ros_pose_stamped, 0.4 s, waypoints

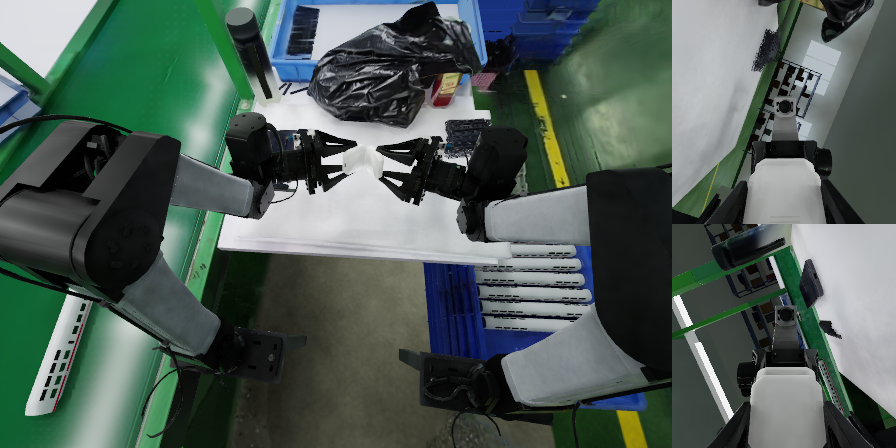R 359 -23 116, 30 95 -12, -37 -1 -93, 53. L 369 37 112, 33 -94 -13, 37 0 93, 53. Camera 58 2 549, 37 10 -93, 12 -99 -6
right_pose: {position: {x: 0.3591, y: -0.0235, z: 0.1164}, orientation: {x: -0.709, y: 0.242, z: 0.017, w: 0.662}}
right_gripper: {position: 0.0525}
left_pose: {position: {x: 0.3691, y: 0.0371, z: 0.1122}, orientation: {x: 0.707, y: 0.255, z: -0.005, w: 0.660}}
left_gripper: {position: 0.0526}

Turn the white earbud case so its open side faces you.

right_pose: {position: {x: 0.3538, y: -0.0258, z: 0.1212}, orientation: {x: -0.703, y: 0.166, z: 0.091, w: 0.686}}
right_gripper: {position: 0.0413}
left_pose: {position: {x: 0.3658, y: 0.0371, z: 0.1161}, orientation: {x: 0.704, y: 0.177, z: -0.079, w: 0.684}}
left_gripper: {position: 0.0459}
